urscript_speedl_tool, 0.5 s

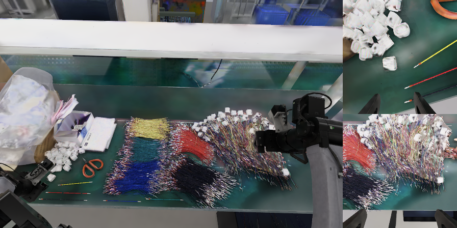R 344 518 339, 2 89 46, 100 -1 -3, 92. L -524 745 285, -6 88 48, 84 30 -45, 47. Camera 820, 1 74 68, 100 -2 0

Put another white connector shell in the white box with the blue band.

speedl(in_tool([0.000, 0.000, 0.000, 0.00, 0.00, 0.00]), a=5) # right
rq_move(0) # right
speedl(in_tool([-0.013, -0.008, 0.028, 0.00, 0.09, -0.12]), a=5) # left
rq_move(123) # left
